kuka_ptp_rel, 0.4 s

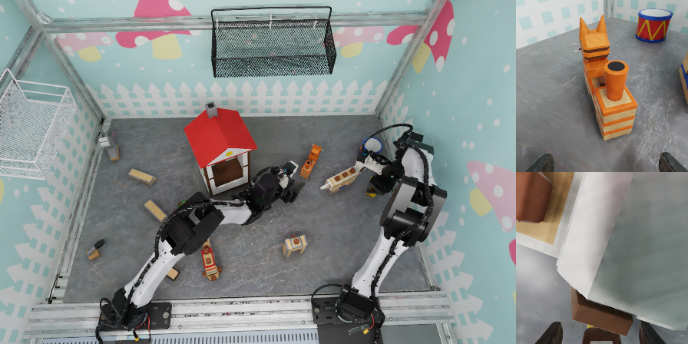R joints -27 122 97 -63 -14 -76, 388 -458 53, 14 20 -97, 76 -65 -2, 58. L joints -49 143 89 37 -2 0, 432 -187 36, 65 -70 -30, -74 -68 0, 76. Camera -105 -27 986, 51 -3 -86, -3 -100 2

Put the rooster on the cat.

R: PTP_REL {A1 0.05, A2 -0.82, A3 -0.63, A4 0.62, A5 0.15, A6 0.36}
R: GRIP(57.5)
L: GRIP(76.8)
